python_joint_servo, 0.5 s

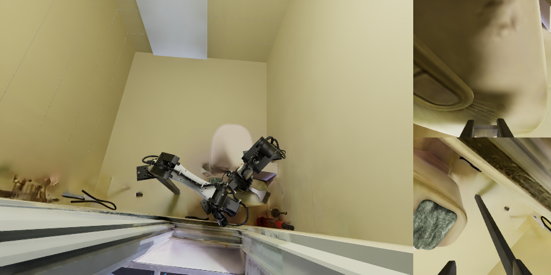R joints 54 114 92 -72 11 32, 237 -38 99, 11 -18 -98, 37 -91 21, 46. L joints -54 112 26 -10 -20 74, 147 203 -91, 22 28 -93, -78 63 0, 19. Camera 296 -63 1189, -36 5 -93, 15 99 0
right.servo_j([0.940, 1.989, 1.603, -1.262, 0.195, 0.559])
right.gripper.move(0.046)
left.servo_j([-0.950, 1.951, 0.453, -0.176, -0.350, 1.284])
left.gripper.move(0.019)

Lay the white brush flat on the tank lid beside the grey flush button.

right.gripper.move(0.047)
left.servo_j([-0.950, 1.956, 0.424, -0.123, -0.326, 1.306])
left.gripper.move(0.000)
